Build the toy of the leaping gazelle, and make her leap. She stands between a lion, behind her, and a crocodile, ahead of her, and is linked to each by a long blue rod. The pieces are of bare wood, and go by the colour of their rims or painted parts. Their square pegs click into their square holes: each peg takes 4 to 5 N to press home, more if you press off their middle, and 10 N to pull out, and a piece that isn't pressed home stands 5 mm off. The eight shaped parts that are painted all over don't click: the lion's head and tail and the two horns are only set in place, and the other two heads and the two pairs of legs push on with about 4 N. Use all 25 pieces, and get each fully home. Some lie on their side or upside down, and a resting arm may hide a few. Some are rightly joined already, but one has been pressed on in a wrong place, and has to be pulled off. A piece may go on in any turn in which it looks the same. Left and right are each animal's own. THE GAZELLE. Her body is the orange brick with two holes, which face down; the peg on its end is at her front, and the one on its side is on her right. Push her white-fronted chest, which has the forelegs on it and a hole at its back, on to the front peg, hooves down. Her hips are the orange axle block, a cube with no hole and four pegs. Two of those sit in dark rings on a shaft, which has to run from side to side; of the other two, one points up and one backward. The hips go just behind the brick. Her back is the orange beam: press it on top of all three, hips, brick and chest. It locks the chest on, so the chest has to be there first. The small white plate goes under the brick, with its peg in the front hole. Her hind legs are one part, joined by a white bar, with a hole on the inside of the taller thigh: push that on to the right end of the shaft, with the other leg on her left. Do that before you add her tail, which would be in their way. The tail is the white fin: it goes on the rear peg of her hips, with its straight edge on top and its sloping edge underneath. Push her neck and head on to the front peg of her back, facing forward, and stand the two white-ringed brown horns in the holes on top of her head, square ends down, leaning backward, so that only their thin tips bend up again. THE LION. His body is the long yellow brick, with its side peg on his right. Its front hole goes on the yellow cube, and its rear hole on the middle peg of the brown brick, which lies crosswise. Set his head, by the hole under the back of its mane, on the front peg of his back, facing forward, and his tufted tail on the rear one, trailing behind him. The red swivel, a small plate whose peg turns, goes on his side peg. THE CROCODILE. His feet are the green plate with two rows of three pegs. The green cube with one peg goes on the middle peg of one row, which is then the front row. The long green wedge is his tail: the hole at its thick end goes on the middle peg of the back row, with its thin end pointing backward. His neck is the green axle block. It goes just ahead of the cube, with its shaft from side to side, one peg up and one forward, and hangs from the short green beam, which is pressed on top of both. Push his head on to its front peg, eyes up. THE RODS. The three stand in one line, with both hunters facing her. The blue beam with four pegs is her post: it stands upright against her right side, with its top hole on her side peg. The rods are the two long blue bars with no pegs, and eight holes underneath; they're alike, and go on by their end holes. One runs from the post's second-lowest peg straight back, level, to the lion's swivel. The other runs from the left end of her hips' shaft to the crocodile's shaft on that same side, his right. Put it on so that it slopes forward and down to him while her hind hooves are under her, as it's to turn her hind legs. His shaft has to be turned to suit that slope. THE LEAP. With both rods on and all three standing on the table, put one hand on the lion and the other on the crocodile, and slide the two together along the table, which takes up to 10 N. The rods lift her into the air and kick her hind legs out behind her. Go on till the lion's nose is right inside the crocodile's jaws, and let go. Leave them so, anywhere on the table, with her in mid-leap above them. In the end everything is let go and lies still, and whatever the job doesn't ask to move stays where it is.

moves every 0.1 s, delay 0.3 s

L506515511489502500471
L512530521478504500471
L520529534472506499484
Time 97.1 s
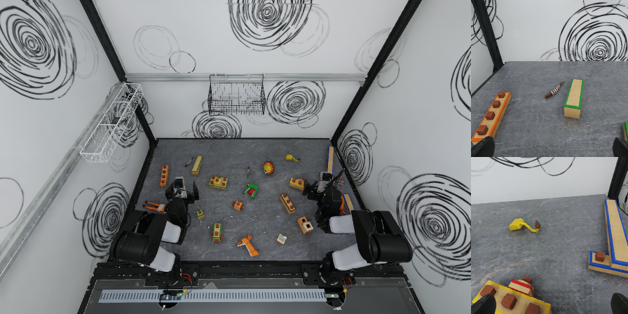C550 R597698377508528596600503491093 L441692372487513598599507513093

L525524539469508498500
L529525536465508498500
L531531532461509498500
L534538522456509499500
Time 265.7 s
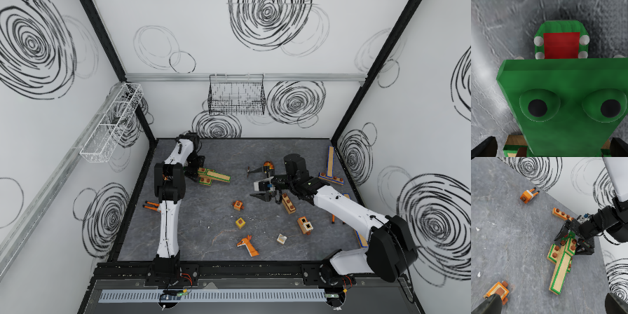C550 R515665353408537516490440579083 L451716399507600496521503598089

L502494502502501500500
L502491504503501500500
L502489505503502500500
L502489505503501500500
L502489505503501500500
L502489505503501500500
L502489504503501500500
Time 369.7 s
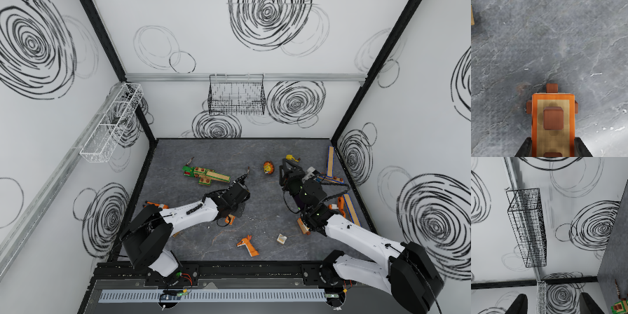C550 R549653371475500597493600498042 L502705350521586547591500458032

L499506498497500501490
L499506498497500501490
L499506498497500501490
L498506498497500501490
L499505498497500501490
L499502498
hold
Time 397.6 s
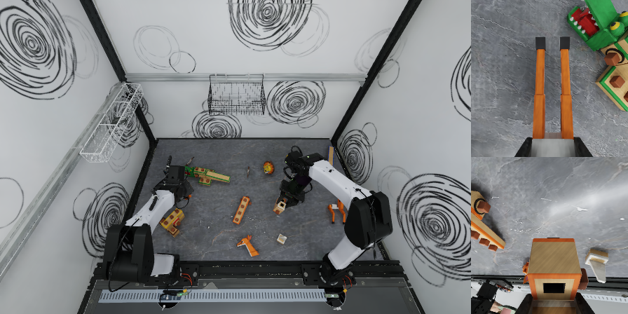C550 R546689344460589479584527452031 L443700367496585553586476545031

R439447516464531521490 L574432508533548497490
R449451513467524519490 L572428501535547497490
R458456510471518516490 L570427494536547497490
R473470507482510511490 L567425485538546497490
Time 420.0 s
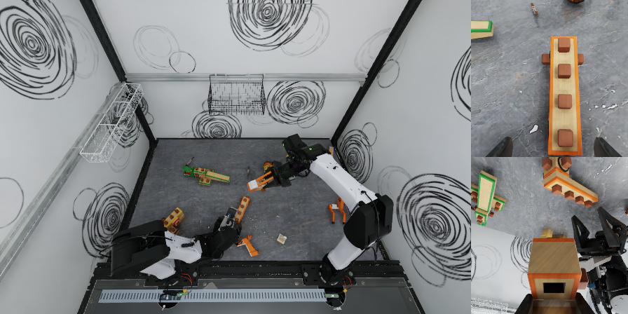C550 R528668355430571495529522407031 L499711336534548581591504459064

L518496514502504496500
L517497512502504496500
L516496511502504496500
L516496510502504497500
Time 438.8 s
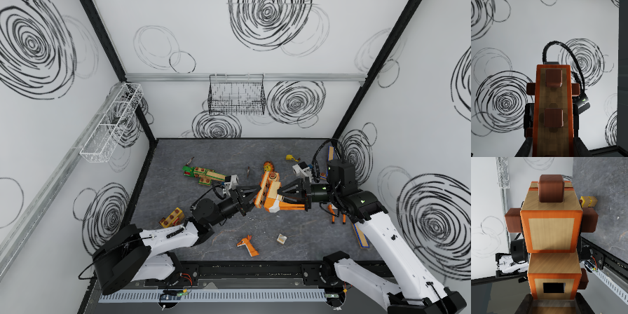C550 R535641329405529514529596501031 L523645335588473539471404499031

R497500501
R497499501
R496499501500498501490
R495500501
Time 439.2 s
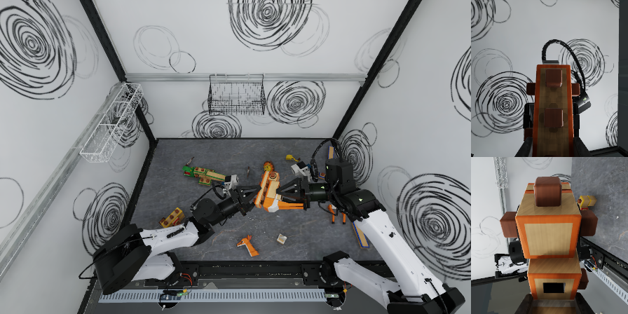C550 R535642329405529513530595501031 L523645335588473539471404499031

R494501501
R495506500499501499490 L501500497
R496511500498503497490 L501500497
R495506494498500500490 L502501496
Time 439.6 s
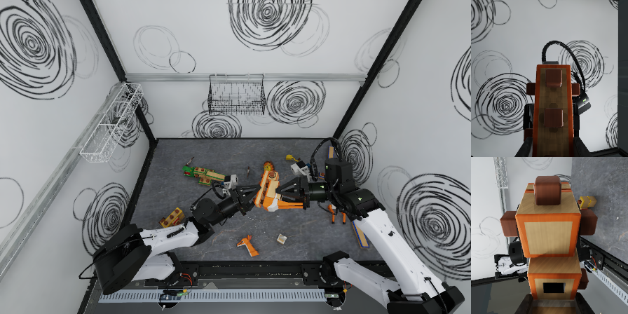C550 R535642330405529513530595501031 L523645336587473541471404498031

R494500489498495502490 L502501495500503500490
R494496493501495504490 L503501495500503500490
R494491497504496504490 L503501495500503500490
R496495500503498503490 L503502495500503500490
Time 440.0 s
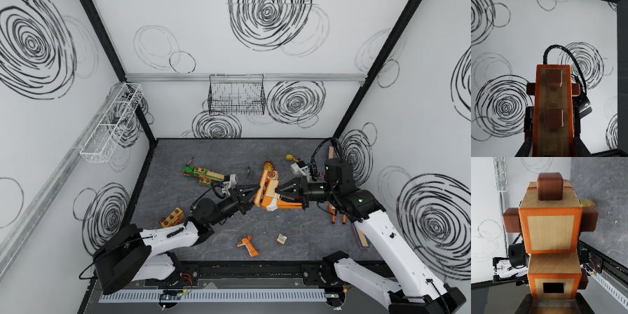C550 R534641330406530516531595502031 L522645336587473541471404498031

R497499502502500502490 L503503495499503501490
R498502504501501501490 L504504495499504501490
R499505506500502500490 L504504494499504502490
R499506506 L504504494499504502490
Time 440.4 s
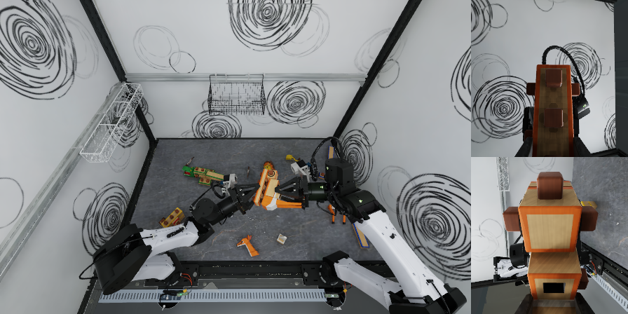C550 R534641330406529516530595504031 L522644337586471542470405497031

R499506502498501500490 L504504495499503501490
R498506499497499500490 L504504495499503502490
R497506496497498500490 L504504495499503502490
R497506496497498500490 L504504495499503501490
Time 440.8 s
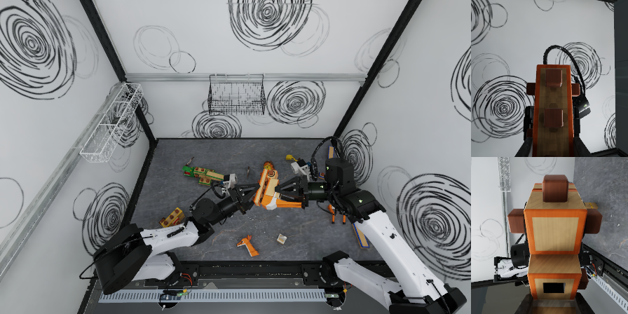C550 R534640330406529517530595504031 L522644337586471541470405497031

R498506497497499500490 L503504495499503501490
R499505498 L502504497499502501490
R500505499 L502504498
R500505499 L502504498
R500505499 L502505498
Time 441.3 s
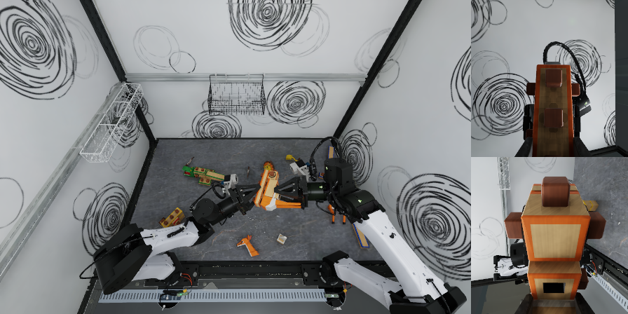C550 R533640330406529515530595504031 L522644336587471540470405497031

R500505499 L502504498
R500505499 L502504498
R500505499 L502504498
R500505499 L502504498
R500505499 L501504498
R500504499 L501503498
R500503499 L501503498
R500503499 L501503498
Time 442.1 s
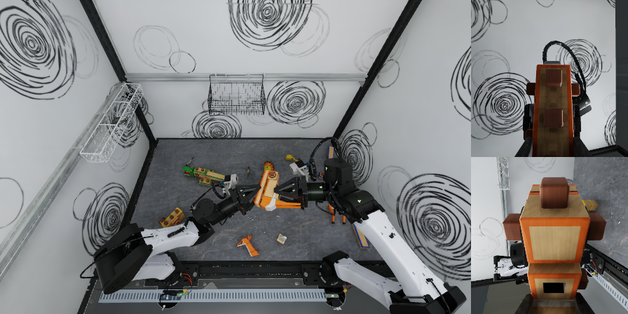C550 R533641330405529515530595503031 L523644336587472540470405497031

R500503499 L501503498
R500503499 L501503498
R500503499 L501503498
R500503499 L501503498
R500503499 L501502498
R500502498 L501502498
R500502498 L500501498
L500501498
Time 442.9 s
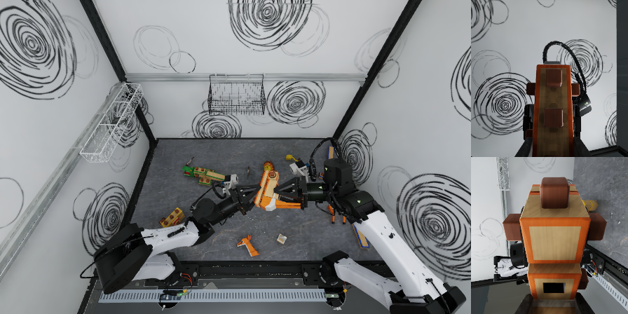C550 R533641330405529515530595503031 L523645336587472540471404498031

L500501498
L500501498
L500501498
R497504503 L504497489501506500490
R494508507499501498490 L509493480503510500490
R494510511499502497490 L512489470505515499490
R494512514500504497490 L516484460508520498490
R494513517501505496490 L518481451510525498490
R494514520502506495490 L520477443512529497490
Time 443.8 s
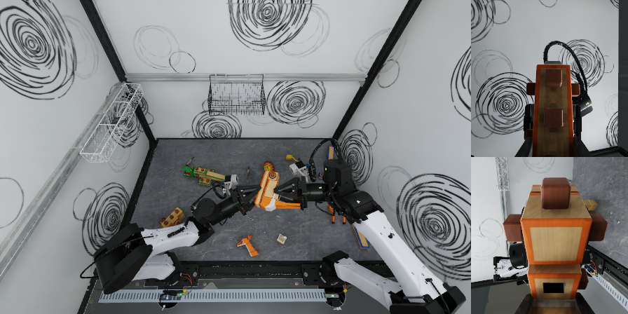C550 R533642330406529515530595502031 L523645336588473539471404498031

R495514521502507495490 L519477444513529497490
R495514521502507495490 L519477445512528497490
R495514521502506495490 L519477445512528497490
R495514521502506495490 L519477445512528497490
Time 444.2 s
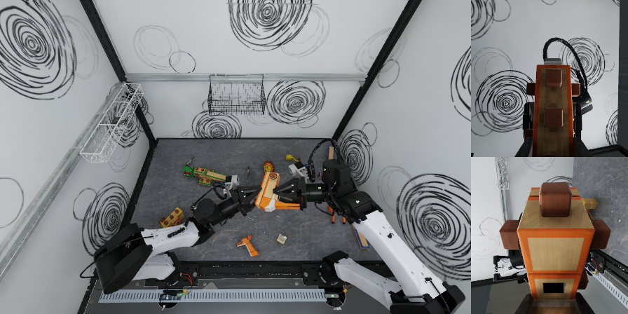C550 R533642330405529514529596502031 L523645335588473539471404499031

R496509514502504497490 L513484463508519498490
R497504508501502498490 L507491481504510499490
R498500503501501499490 L502495492502505500490
R498497499501499500490 L497500502500499500490
R498498500 L498500501
R498499501
R498500502
R498500502
R498500502
R498499502
R498499502
R498499501
R498499501 L498500501500500500534
R498499502 L498500501500500500534
R498499502 L498500501500499500523
R499495501 L498501503
R500493501504500501490 L498501503
R500493501504500501490 L497502504
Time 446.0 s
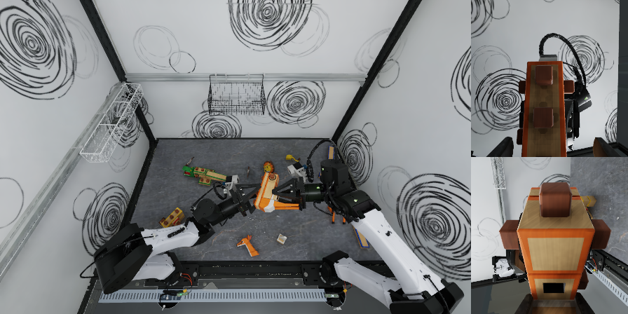C550 R532644330406530513530595499031 L524645334589472537471404499064

R500493501504500501490 L488506499498499501500
R500492501504501501490 L479509493
R500493501506500501490 L469514489
R500494500508499501490 L463518489498498501500
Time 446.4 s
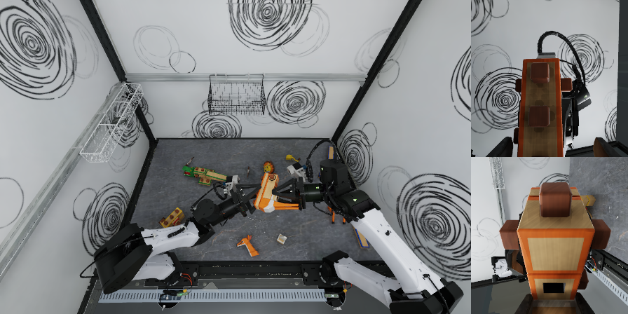C550 R532644330406530513530595499031 L524645334589472536471404498064

R503496500521494498490 L471519496497497502500
R505498499535489496490 L480517499496497503500
R508502506546485496490 L489512502496497502500
R510504514553483496490 L492511505496497502500
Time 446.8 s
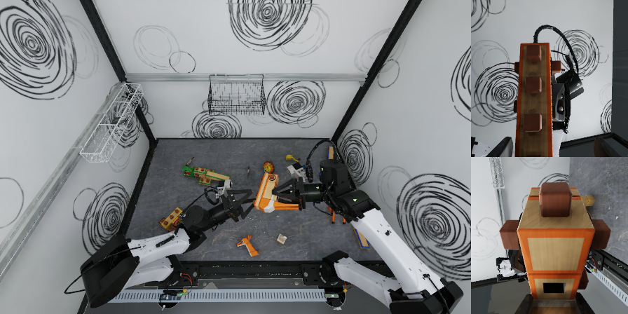C550 R532644330406531512531595503031 L514646328589470535469405497064

R504517528557481496490 L495514508496497503500
R495529536560479495490 L495514508496497503500
R485544535561475495490 L496514508496496503500
R480550532562474496490 L496514508495496503500
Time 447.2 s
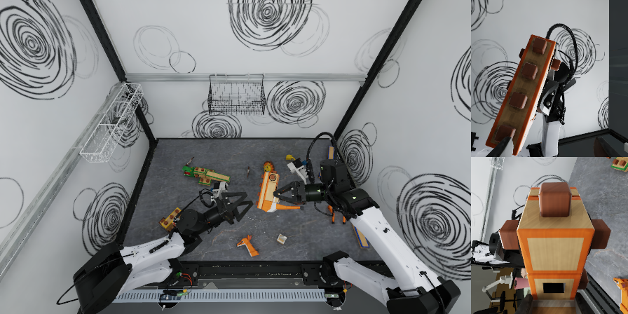C550 R535649333406533513535582545031 L512646327588469534468405496064

R478551527561473498490 L496514508495496503500
R476549525559473499490 L496514508496497503500
R475546530552477501490 L496514507496497503500
R474544535544481502490 L496514508496497503500
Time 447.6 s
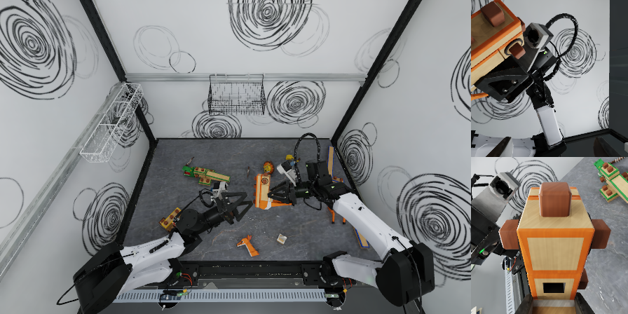C550 R531669343407537506525549584031 L512646327589469534468405496064

R474544537535486502490 L496513508495496503500
R475543536529489502490 L496513508496496503500
R481535528521493502490 L496513508496496503500
R485527523516495502490 L496513508496497503500
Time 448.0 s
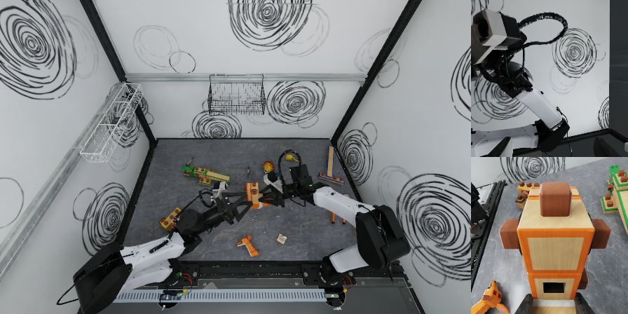C550 R525687349408539500508518598031 L512646327589469534468405496064

R490516516511498502490 L496513508496497503500
R493512511507499502490 L496513508496496503500
R495505509505499502490 L496513508495496503500
R497502506503500501490 L496513508495496503500
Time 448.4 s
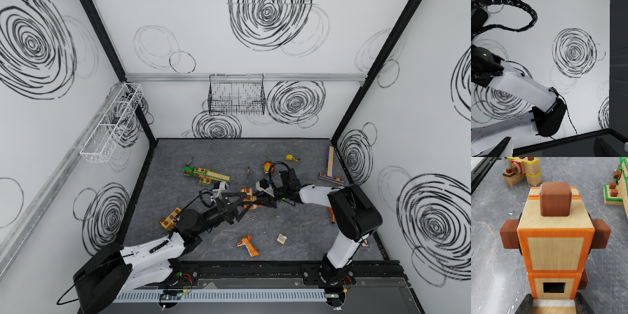C550 R520704355409541498500505600031 L512646327589469534468405496064

R498500505 L496513508496496503500
R498500504 L496513508496497503500
R498500504 L496513507496497503500
R498500504 L496513508496496503500
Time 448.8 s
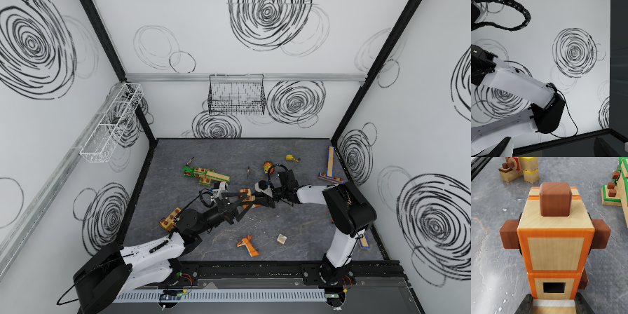C550 R520705356408540498499502600031 L512646327589469534468405496064

R498501504 L496512508496496503500
R498501503 L496513508496496503500
R498501503 L496513508496496503500
R499501503 L496513508496496503500
R499501503 L496513508496496503500
R499501503 L496513508496497503500
R499501503 L496513508496497503500
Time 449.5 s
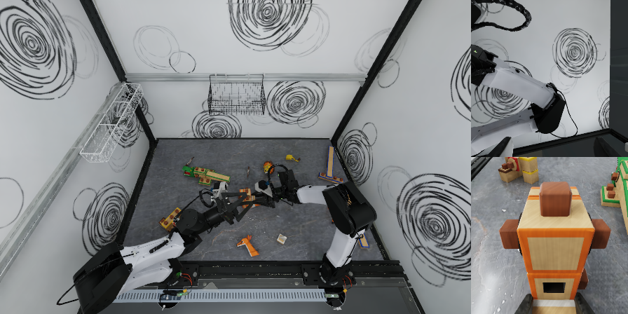C550 R520705356408540499499501600031 L512646327589469534469405496064

R499501503 L496512507496497503500
R499501503 L497511506496497502500
R499501503 L497511506496497502500
R499500503 L497510506496497502500
R499500503 L497509505497497502500
R499500503 L497509506497497502500
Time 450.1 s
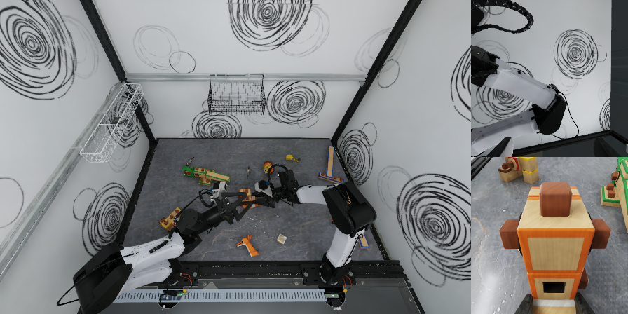C550 R520705356408540499499501600031 L512647328589470535469405497064

R499500503 L497509505497497502500
R499500503 L497509505497497502500
R499500502 L497508506497497502500
R499500502 L497509506497497502500
L497509506497497502500
L497508505497497502500
L507519506507495514482
L516529507518492526482
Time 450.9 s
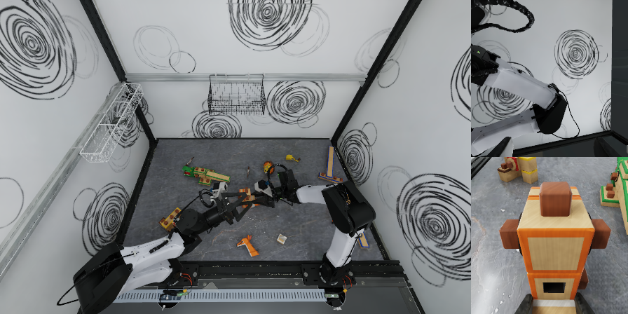C550 R519705357408539499499501600031 L512647328589470535469405497064

L521539509526491536490
L523541510531491542500
L520542510534493544500
L517545508535495545500
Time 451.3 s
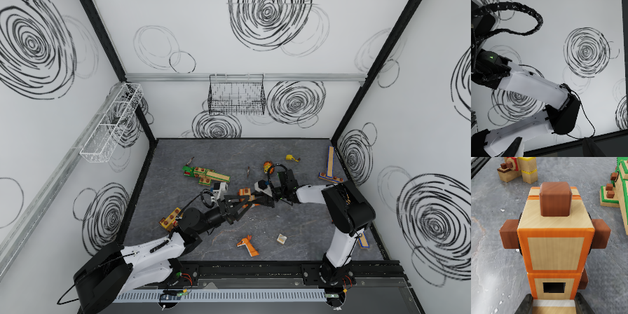C550 R519705357408539499499501600031 L515653328592480535485402483047

L514548505535499546500
L512549503536502546500
L508547500536506545500
L505546497536509545500
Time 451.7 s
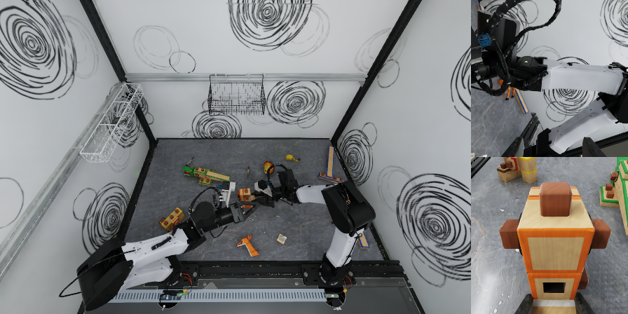C550 R519705357408540499499501600031 L522663328594503534521416451047

L501545494536513544500
L499544492535516544500
L495543491535519543500
L492542489534522542500
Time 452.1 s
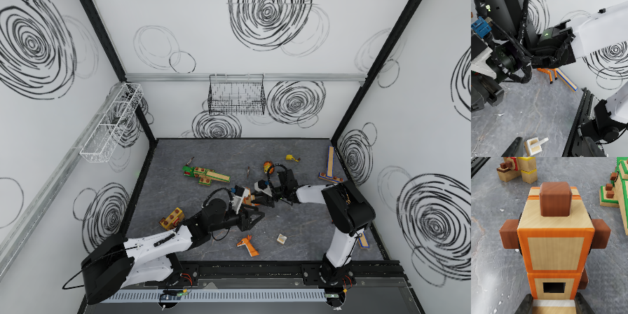C550 R519705357408540499499501600031 L525674326592527530540451422047

L488540487533525540500
L485538486532528540500
L482535484530531539500
L480533483529533538500
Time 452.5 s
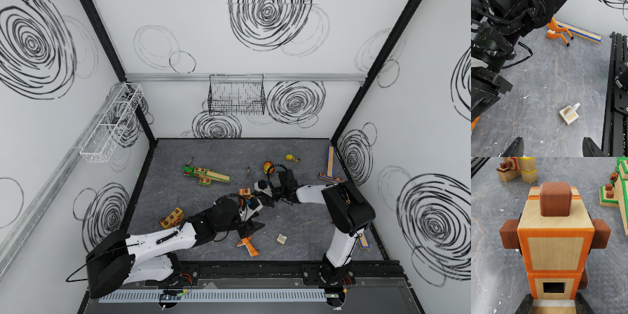C550 R519705357408540499499501600031 L525684321584549524530495405047

L477531481527536536500
L474530480526538536500
L471527480524540535500
L469524479523541534500
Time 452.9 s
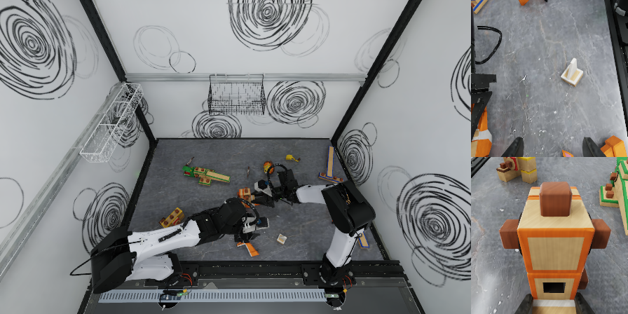C550 R519705357408540499499501600031 L523690317574565518500526403047

L468521480520542531500
L468519480518542530500
L476517486514534524500
L484515490511527518500
